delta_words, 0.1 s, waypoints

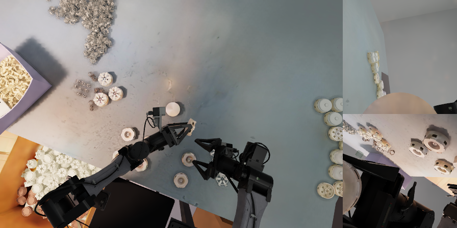R 94 704 -65, -78 51 36, -5 52 -85, 91. L 58 705 28, 89 -5 45, 4 -98 -17, 63. Camera 897, 0 99 10, 100 0 0

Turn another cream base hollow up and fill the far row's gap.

R right 10 up 30 away 40 tipnear 18 cw 12 tipleft 23 open 1 L left 8 up 22 near 16 tipnear 1 cw 2 tipright 6 close 11
